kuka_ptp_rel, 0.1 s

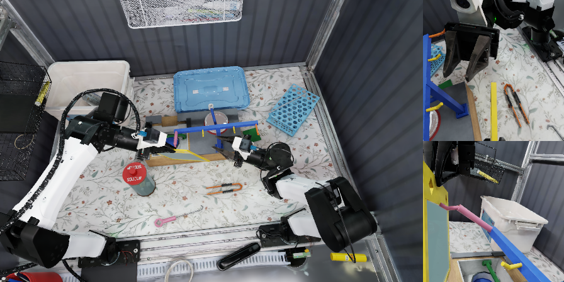R joints 19 76 15 74 -48 -6, 259 -87 234, 39 91 15, 87 -42 26, 30. L joints -23 84 82 -62 60 75, 226 48 289, -15 -88 -45, -94 26 -21, 4. Camera -91 -49 923, 46 -3 -89, -10 -99 -2

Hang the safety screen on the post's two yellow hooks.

R: PTP_REL {A1 -0.33, A2 0.02, A3 -0.10, A4 0.37, A5 -0.34, A6 0.15}
R: GRIP(29.9)
L: PTP_REL {A1 0.08, A2 0.26, A3 0.07, A4 -0.42, A5 0.04, A6 0.44}
L: GRIP(0.0)
